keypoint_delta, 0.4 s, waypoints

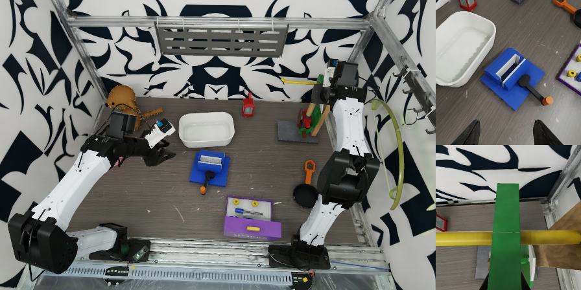R 379 643 670, 7 67 74, 99 1 -11, 16. L -163 690 455, 66 66 36, 49 -1 -87, 50. Camera 925, 0 82 57, 100 0 0

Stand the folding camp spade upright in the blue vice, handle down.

R500486498516488508485487512 L500500500498500504503501496
